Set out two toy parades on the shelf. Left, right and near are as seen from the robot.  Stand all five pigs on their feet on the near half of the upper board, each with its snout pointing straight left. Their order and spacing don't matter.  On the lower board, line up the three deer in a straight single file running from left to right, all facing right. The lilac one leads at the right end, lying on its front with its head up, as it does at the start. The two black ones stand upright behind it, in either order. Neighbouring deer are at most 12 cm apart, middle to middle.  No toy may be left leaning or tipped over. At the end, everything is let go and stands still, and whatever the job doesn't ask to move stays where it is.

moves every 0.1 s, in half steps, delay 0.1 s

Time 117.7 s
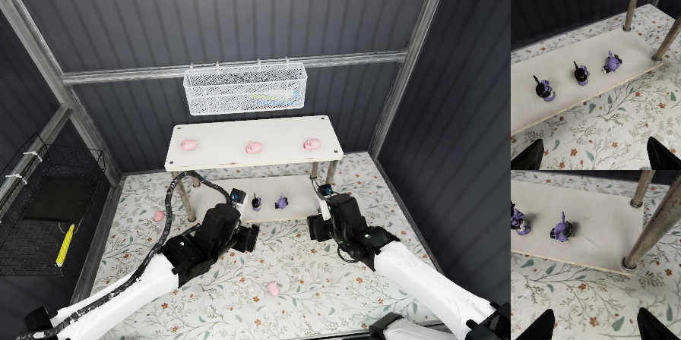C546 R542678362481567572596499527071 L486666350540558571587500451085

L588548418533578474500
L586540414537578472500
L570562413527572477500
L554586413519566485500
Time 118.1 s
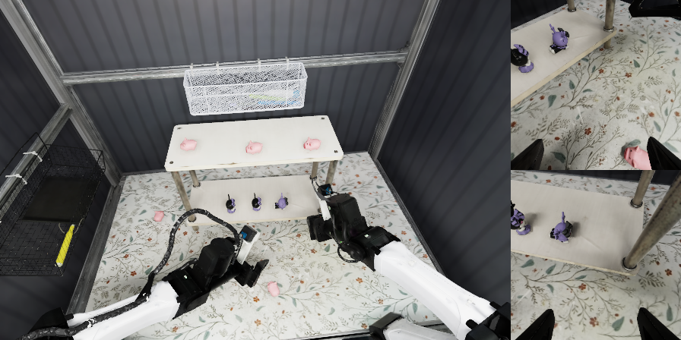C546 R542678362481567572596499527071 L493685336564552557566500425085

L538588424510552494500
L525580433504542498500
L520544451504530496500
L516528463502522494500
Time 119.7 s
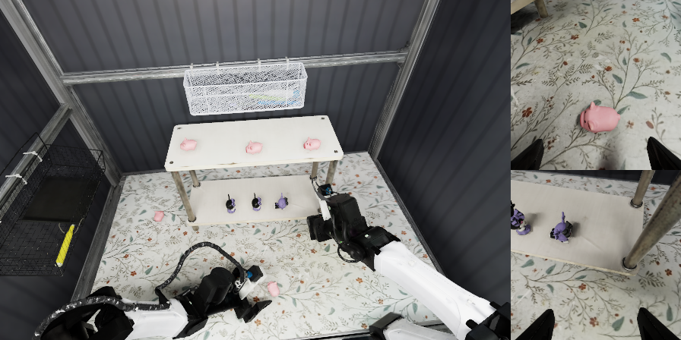C546 R542678362481567572596499527071 L497707321578553535540501408085

hold
L515500511504498496500
L533500522506498490500
L541514526506498492500
L546514532506498492500
L548506534506496492500
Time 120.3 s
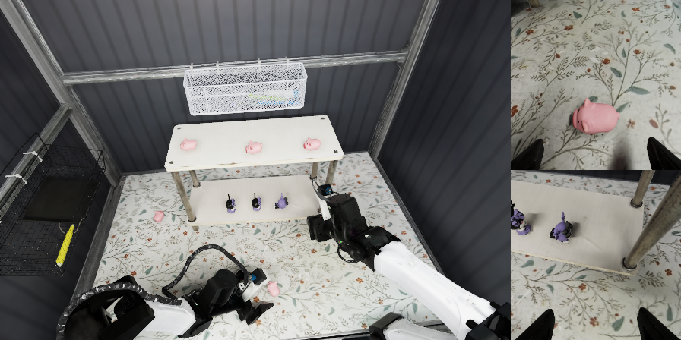C546 R542678362481567572596499527071 L499713321577555532539500408085

L546504534506496492500
L537500528504496494500
L529502525502494496500
L523494521502494496500
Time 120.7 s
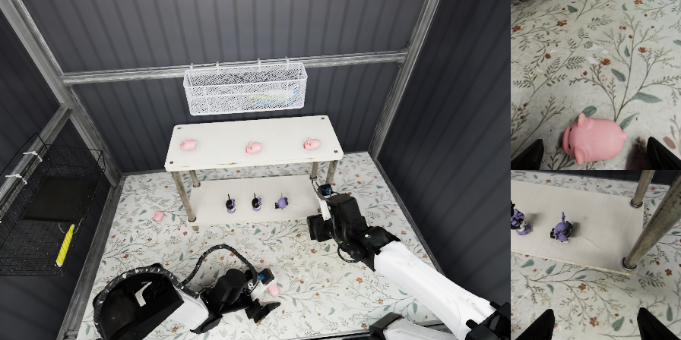C546 R542678362481567572596499527071 L504718323577555531537500407085

L519490521502494496500
L511490519502494496495
L509490516502494496495
L509490516502494496492
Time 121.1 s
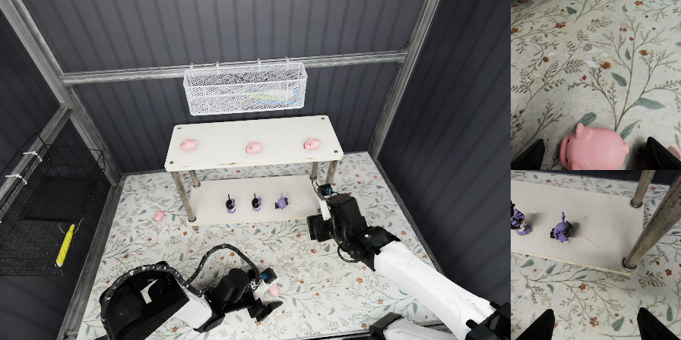C546 R542678362481567572596499527071 L506718324578554532537501407082

L507490516502494496492
L507490514502494498492
L506492510500496498492
L502496506500498498492
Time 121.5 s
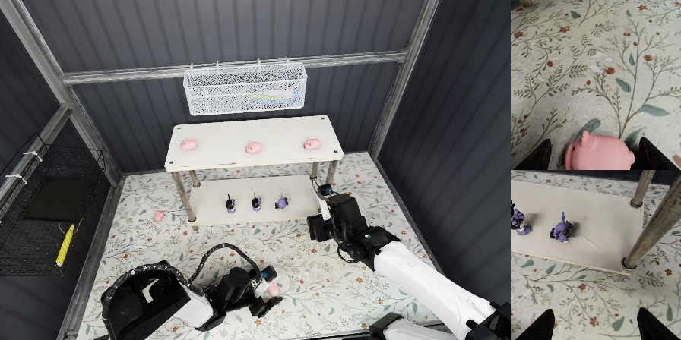C546 R542678362481567572596499527071 L507717325578553534539501408071

L500500500500500500492
L498502500500500500492
L498502500500500500492
L498502500500500500492
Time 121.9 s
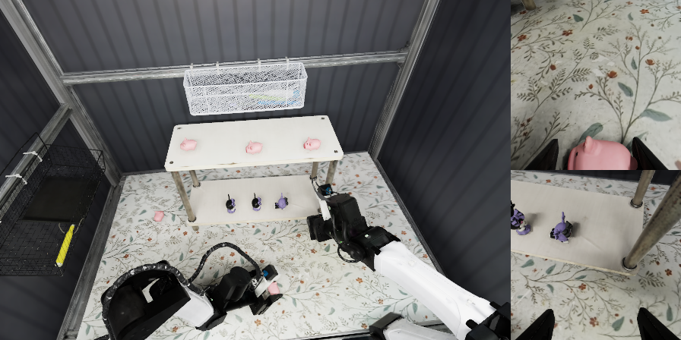C546 R542678362481567572596499527071 L507716326578553534540501408059

L498502498500500500492
L498502498500500502492
L498502498500500502492
L498502498500500502492
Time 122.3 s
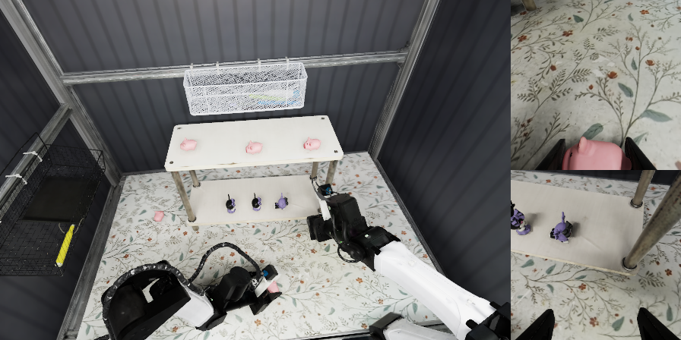C546 R542678362481567572596499527071 L507716326578552534540501408047

L498502498498500502492
L498502498498500502492
L498502498498500502492
L498502498498500502495
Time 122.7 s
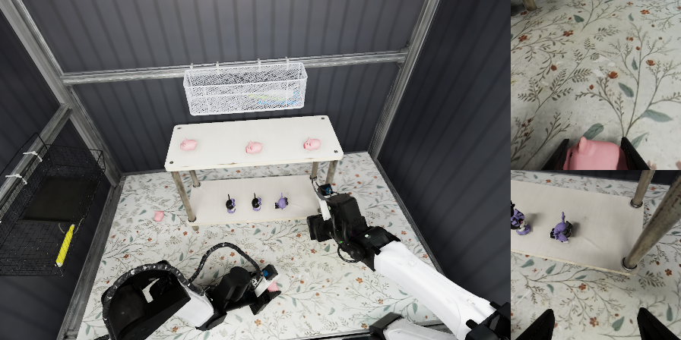C546 R542678362481567572596499527071 L507716326578552535540501408042

L498502498498500502506
L490502494494500508500
L483502487489500514500
L488478489492500510500
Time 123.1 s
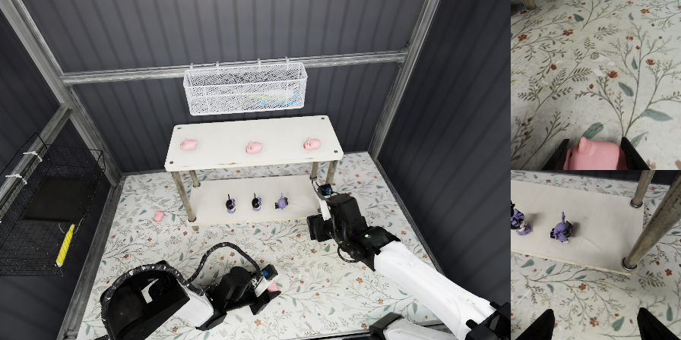C546 R542678362481567572596499527071 L506716325577554534540501408042

L496456496498500504500
L506442504502500496500
L512438509504500492500
L512452507504500494500
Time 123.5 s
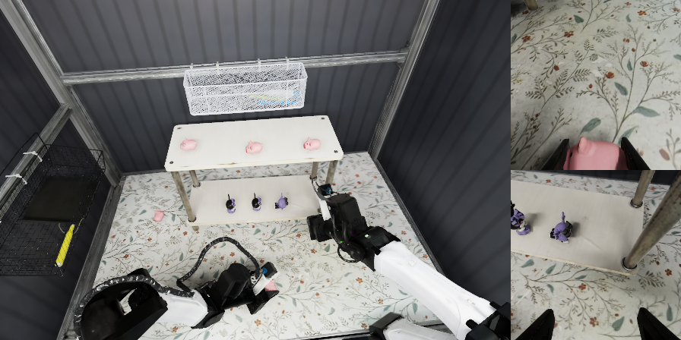C546 R542678362481567572596499527071 L505711325576556533540500408042

L510462506504500496500
L508470506
L508472506504502494500
L510474506504502494500
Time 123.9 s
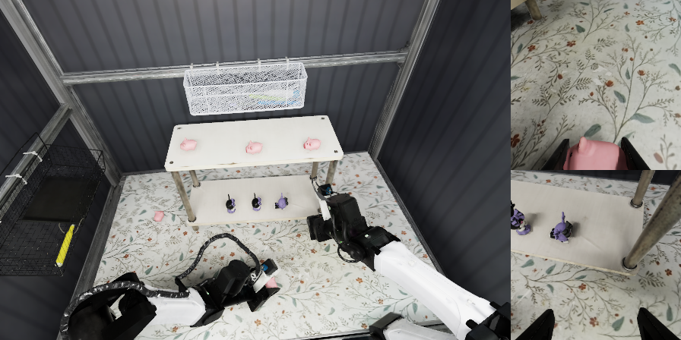C546 R542678362481567572596499527071 L506708325576556533540500408042

L510476506504502494500
L510476506504502492500
L510474506504502492500
L510474506506502492500
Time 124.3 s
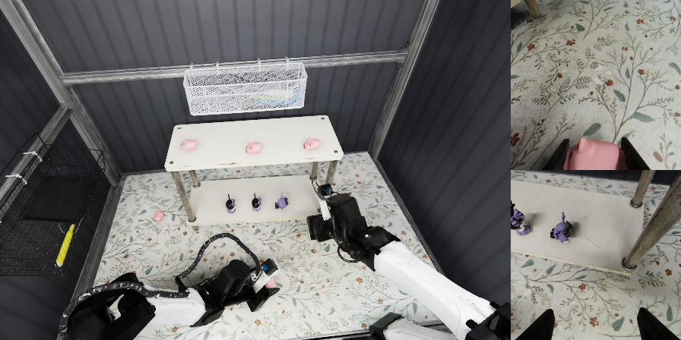C546 R542678362481567572596499527071 L505708325576556533540500408042

L512476505506502492500
L510480504504502494500
L506488504
L504492502
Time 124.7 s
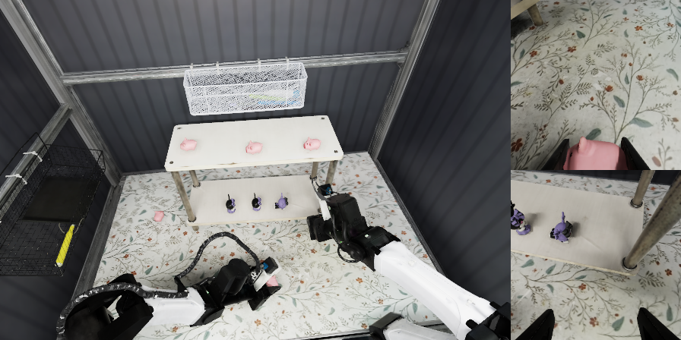C546 R542678362481567572596499527071 L506705325577554534540500408042

L502494500
hold
hold
hold
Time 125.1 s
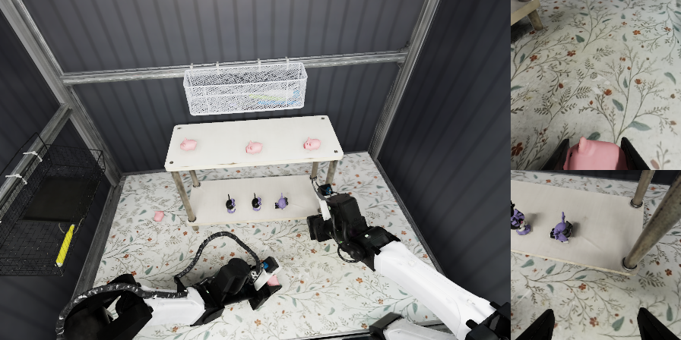C546 R542678362481567572596499527071 L507704325578553534539500408042

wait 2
L482512503494490510500
L464520508487482519500
L453494526485472521500
L450468540487464519500
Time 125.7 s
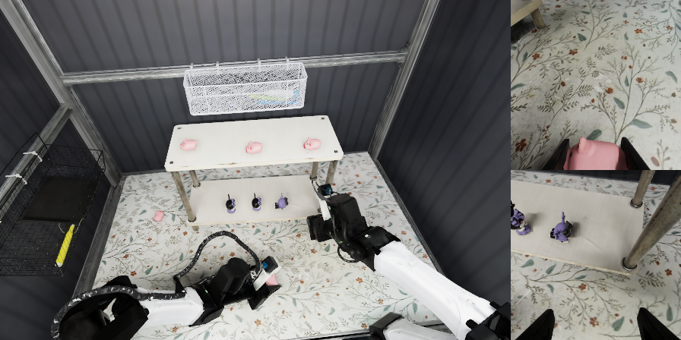C546 R542678362481567572596499527071 L506704326576555535541501409042

L447434556491456516500
L443420559493454514500
L441418561491452512500
L437420561491452514500
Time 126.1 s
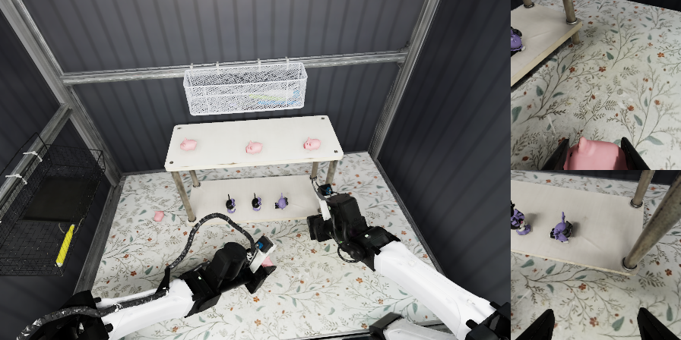C546 R542678362481567572596499527071 L502687335569554548556502417042

L437420561489452514500
L437414559491452512500
L433408559492452510500
L431406557492450510500
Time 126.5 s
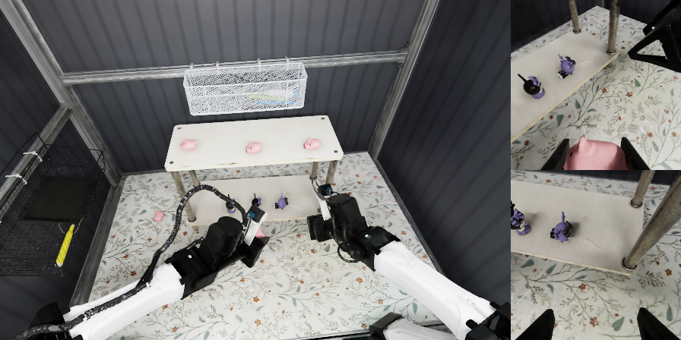C546 R542678362481567572596499527071 L497667345558552562572503430042

L427410555492450510500
L427420553489448512500
L427440555485448515500
L427452557483448517500
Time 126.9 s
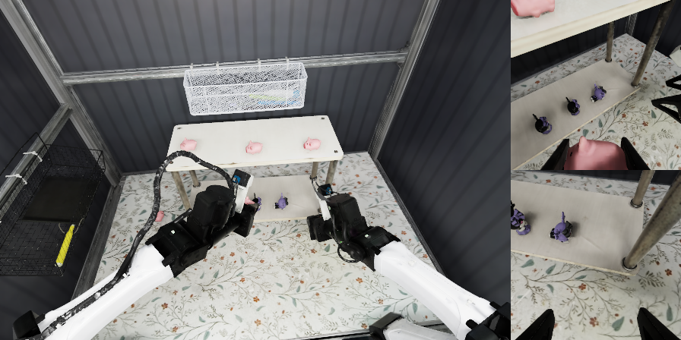C546 R542678362481567572596499527071 L490642355546548575585502447042

L423452556483448515500
L421446554485446513500
L425444560490444508500
L431446569494444504500
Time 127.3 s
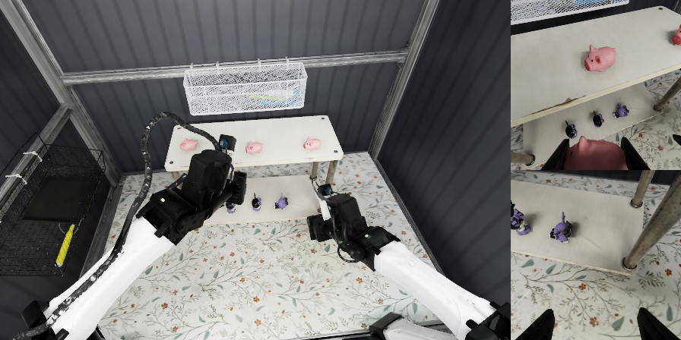C546 R542678362481567572596499527071 L482624365529547583594501467042

L442486579492450504500
L454520588490454504500
L466546580486462505500
L474564573484470509500
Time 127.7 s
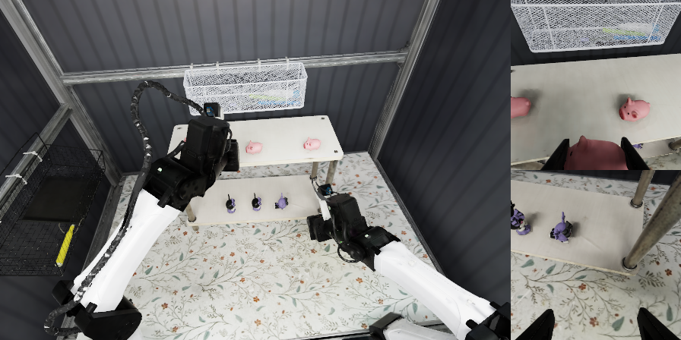C546 R542678362481567572596499527071 L475614377513544589599497488042

L477570559486476509500
L476568547486480509500
L480560541488482509500
L484556539490484508500
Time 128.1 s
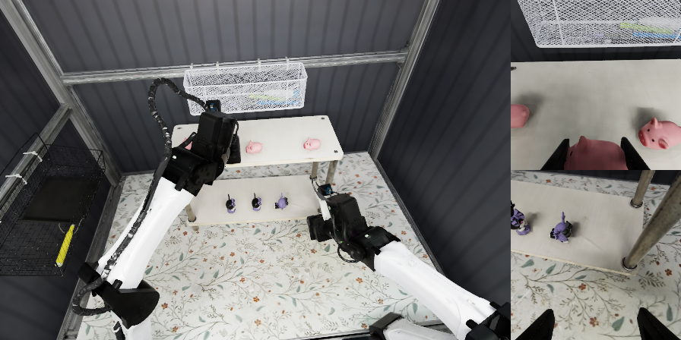C546 R542678362481567572596499527071 L474620386505547588600498496042

L487550529490486508500
L485548523490488508500
L485542519492488508500
L485544519492488508500
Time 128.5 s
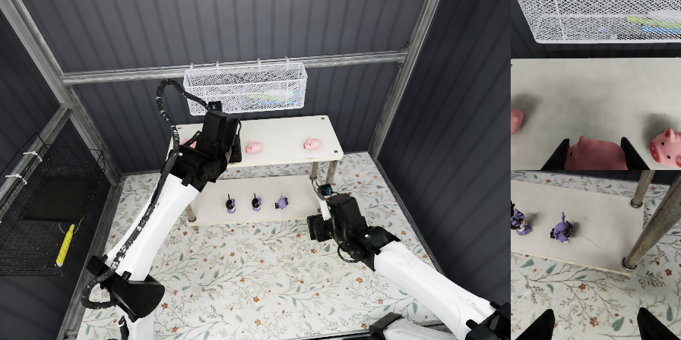C546 R542678362481567572596499527071 L473623389502549587600499498042

L485546519492488508500
L485550521492490508500
L485554523490490508500
L487554521490490510500
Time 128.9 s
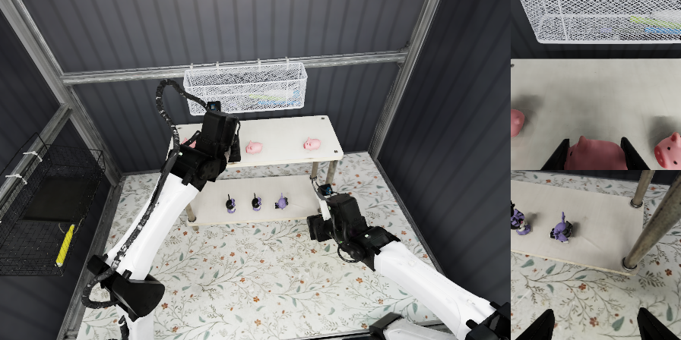C546 R542678362481567572596499527071 L472624390501549587600499500041

L491548518490492508500
L493546516492492508500
L493544514492492508500
L493544514492492508500
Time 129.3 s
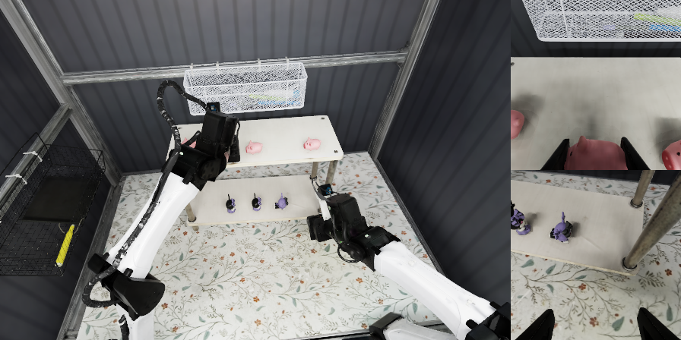C546 R542678362481567572596499527071 L472625391500549587600499500041

L493544512492492508500
L493540512492492508500
L494530508494494506500
L494514504496496502500
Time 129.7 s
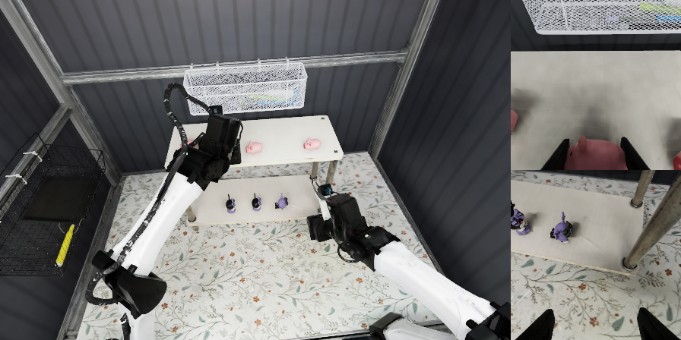C546 R542678362481567572596499527071 L472629393497552586600502502041

L494502498
L496502496
L498502496
L498502496
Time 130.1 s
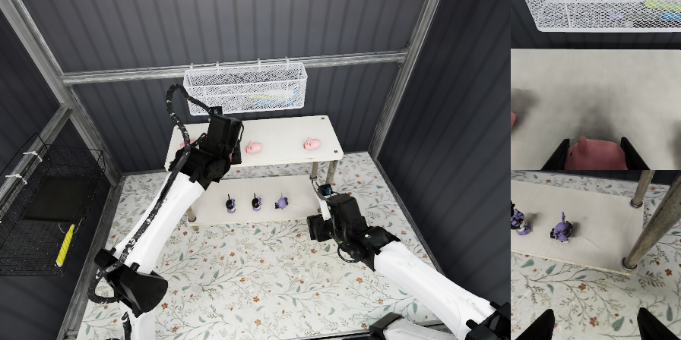C546 R542678362481567572596499527071 L471630393496552585600502504041

L498502496
L498502496
L498502496
L498502496
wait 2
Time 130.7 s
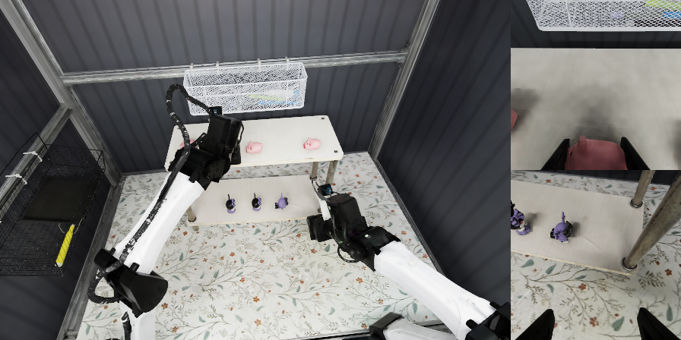C546 R542678362481567572596499527071 L471630393495552585600502504041

hold
L500502498500500502540
L500502498500500502540
L502496500502502500524
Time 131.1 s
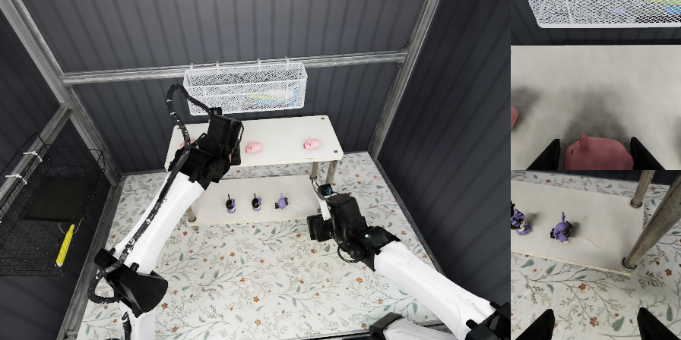C546 R542678362481567572596499527071 L470631392495554584600503504069

L504492504
L504492504
L504492504
L500492492502498500500
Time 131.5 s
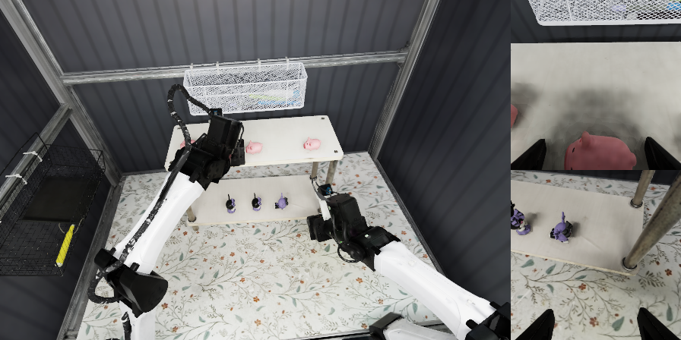C546 R542678362481567572596499527071 L470631392495554584600503504081

L495492480498496502500
L492486462
L487478445496494504500
L495460432500498500500
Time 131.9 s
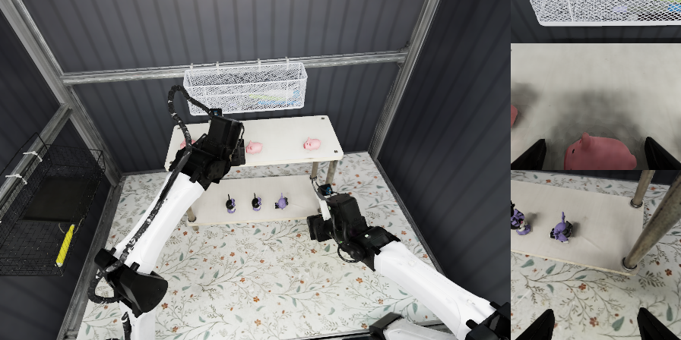C546 R542678362481567572596499527071 L470631392494554584600504505081

L504442426504500496500
L504428422513504489500
L498422420517506485500
L470456426515506487500
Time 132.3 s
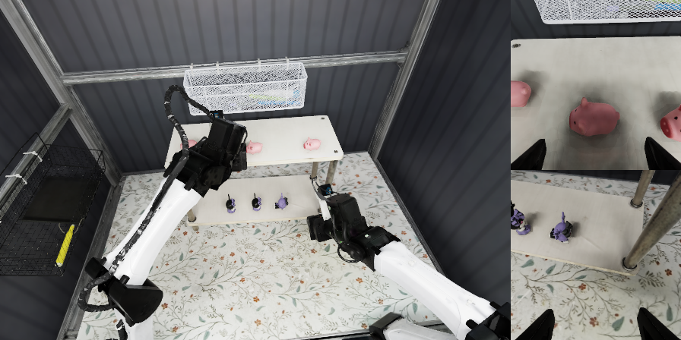C546 R542678362481567572596499527071 L472627382496554584600503502081

L451486438515504489500
L438528455512506491495
L439546471514508493495
L432562489516508493493
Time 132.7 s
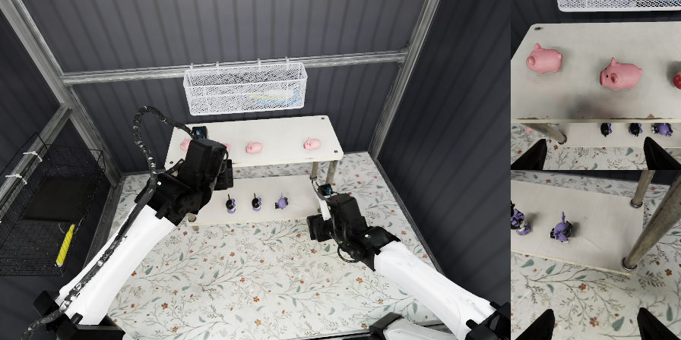C546 R542678362481567572596499527071 L462630370499553585600501501078

L432566497520510493500
L432568505522512493500
L433564511524512493500
L439552523528514493500
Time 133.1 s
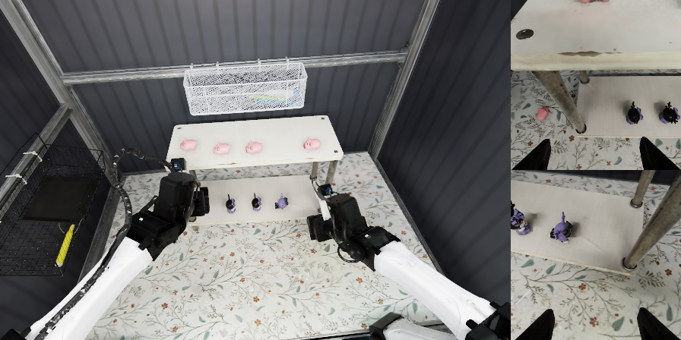C546 R542678362481567572596499527071 L446650367498553585600502501073

L440542531532514494500
L438538543534514496500
L435536551536512498500
L435540563532512500500
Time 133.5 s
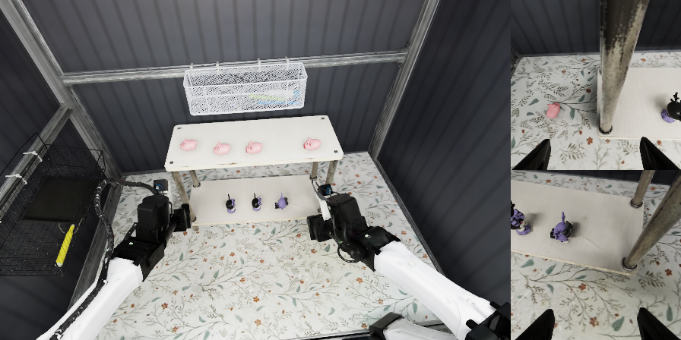C546 R542678362481567572596499527071 L430667368497549587600502503073

L434552573526512501500
L434570581518510503500
L432578583514510503500
L434582579510508500500
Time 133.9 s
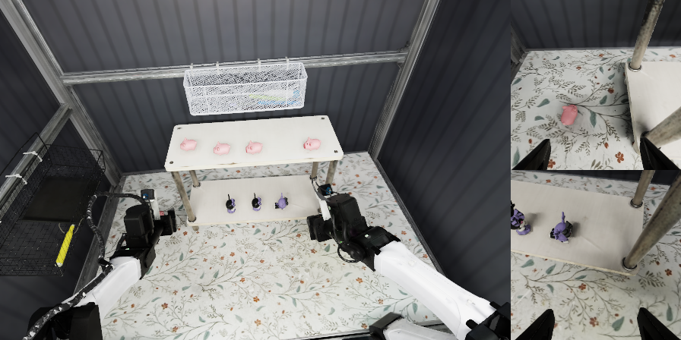C546 R542678362481567572596499527071 L415685377495548587600502505073

L434584575506506500500
L453560560506506500500
L469532553510506500500
L486498543514506501500
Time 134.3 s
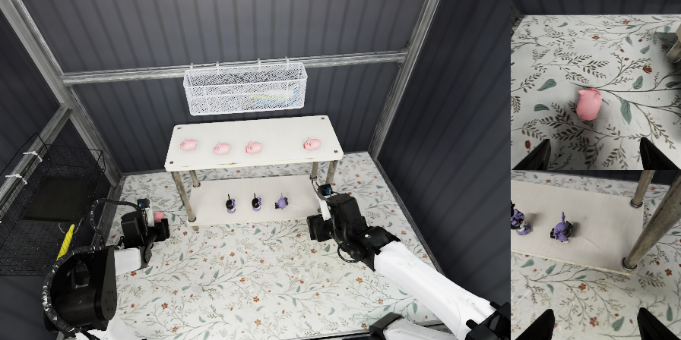C546 R542678362481567572596499527071 L403707382494556582600501507073

L492492536514506501500
L497486530512506501500
L501482526512506501500
L503476526512506501500
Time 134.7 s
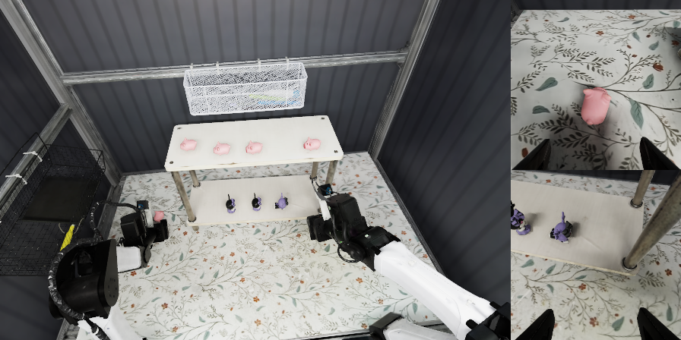C546 R542678362481567572596499527071 L401710384494556583600501507073

L503474526512506501500
L503476524510504500500
L503476524510504500500
L503480520508504500500
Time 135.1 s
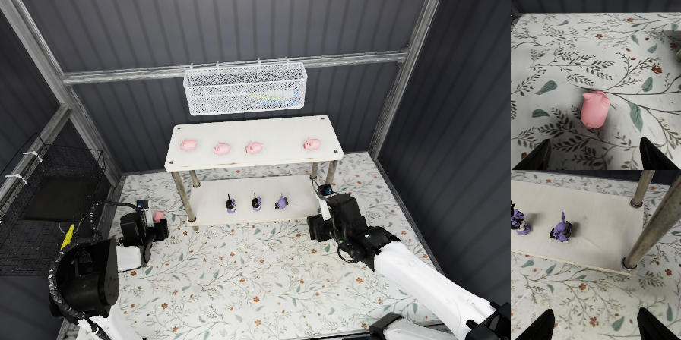C546 R542678362481567572596499527071 L401709385494554584600501506073

L503488512506504500500
L502496504
hold
hold
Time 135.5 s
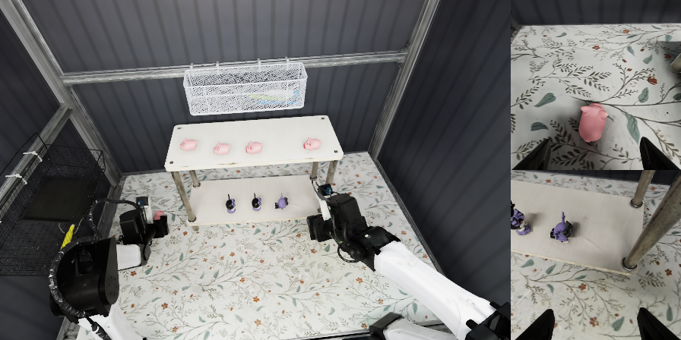C546 R542678362481567572596499527071 L401707387496551586600501504073

hold
hold
L493512520502496500500
L488524539504494500500
L487540551502496500500
